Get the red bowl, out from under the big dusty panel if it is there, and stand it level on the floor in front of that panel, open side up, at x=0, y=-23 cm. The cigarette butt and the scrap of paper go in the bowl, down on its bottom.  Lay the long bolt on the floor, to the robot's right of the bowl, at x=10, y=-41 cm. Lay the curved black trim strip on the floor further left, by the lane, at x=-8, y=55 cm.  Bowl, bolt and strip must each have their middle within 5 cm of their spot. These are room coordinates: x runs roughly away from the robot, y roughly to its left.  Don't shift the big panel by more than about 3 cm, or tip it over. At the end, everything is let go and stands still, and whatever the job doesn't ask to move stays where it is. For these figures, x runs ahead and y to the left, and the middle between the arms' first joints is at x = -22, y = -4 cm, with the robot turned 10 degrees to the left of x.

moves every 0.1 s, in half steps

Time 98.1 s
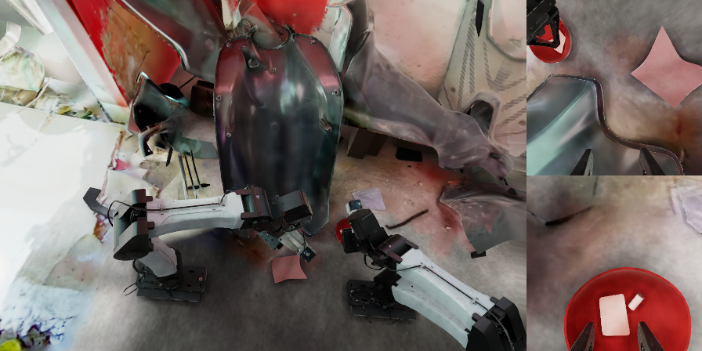C560 R570740337491585552599500516038 L520711326536592513432536436040

R503510496
R502504498
hold
R500474498
R500446500
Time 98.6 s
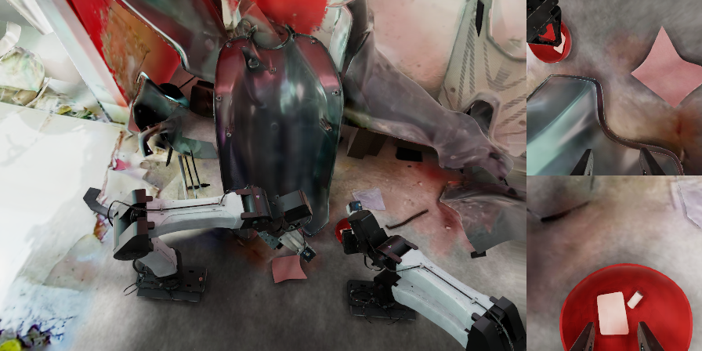C560 R570740336492585552599500516038 L520711326536592513432536436040

R529420502
R555406505502504500500
R584420491498510498517
R583434473493506495517
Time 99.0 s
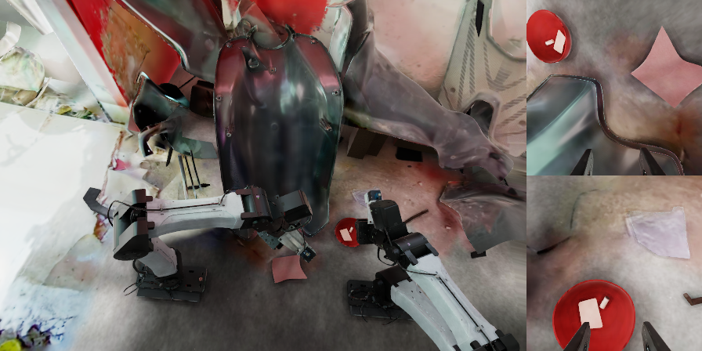C560 R581726340498582558600500504050 L520711326536592513432536436040

R572442464490504497524
R562444464492502499515
R554442469496504503508
R551440471502504502500
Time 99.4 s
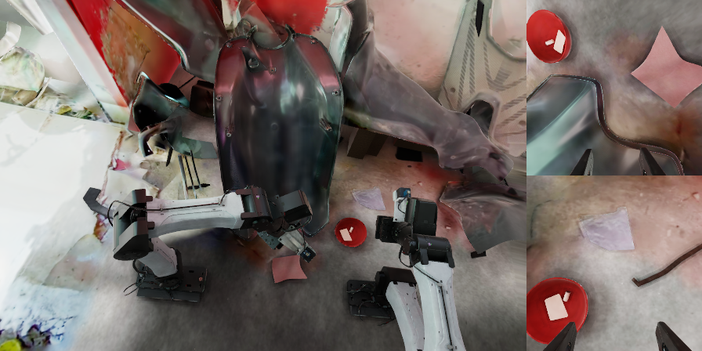C560 R596718336509583556599497488069 L520711326536592513432536436040

R521456479
R494472487503486504500
R475486493501480504500
R477486495501486506500
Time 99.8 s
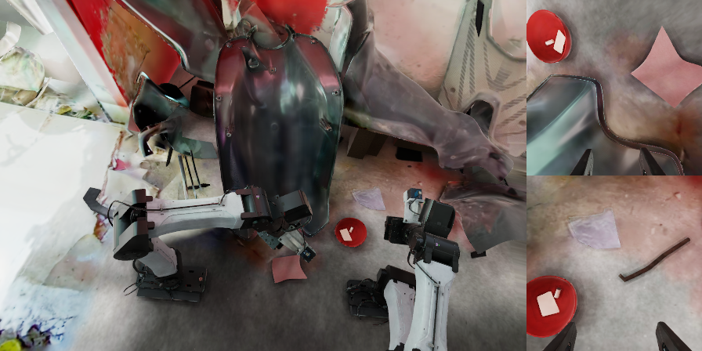C560 R600715334510583555599497487069 L520711326536592513432536436040

R484484498503490504500
R484484500503490504500
R488486500503492504500
R492490499502494502500
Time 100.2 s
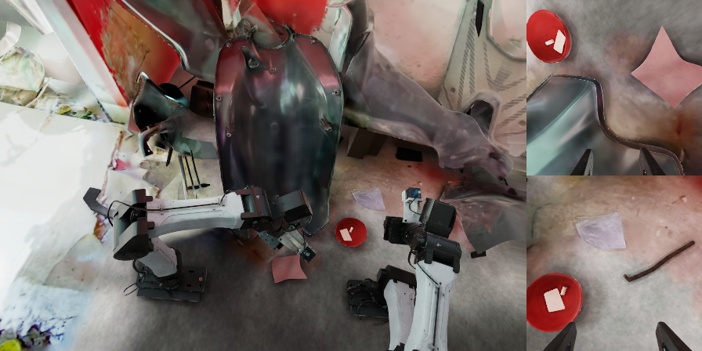C560 R598714334506582556600498491069 L520711326536592513432536436040

R496496499
hold
hold
hold
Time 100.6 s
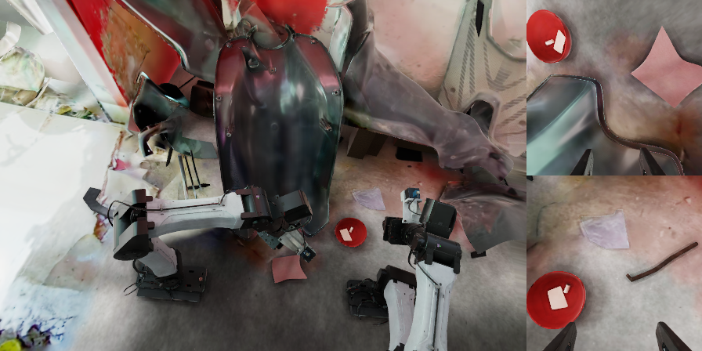C560 R597713334505582556600499493069 L520711326536592513432536436040

hold
hold
hold
hold
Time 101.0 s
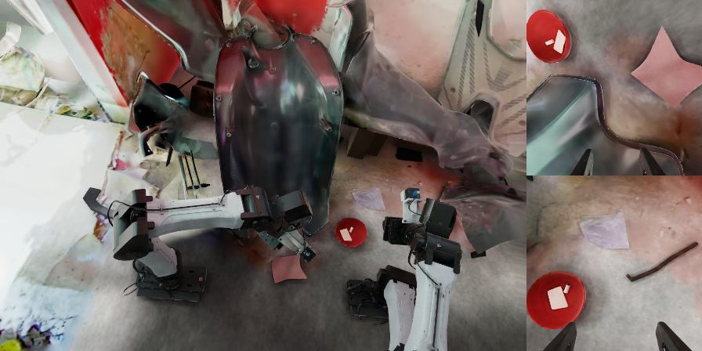C560 R597713334505582556600499493069 L520711326536592513432536436040

hold
hold
hold
hold
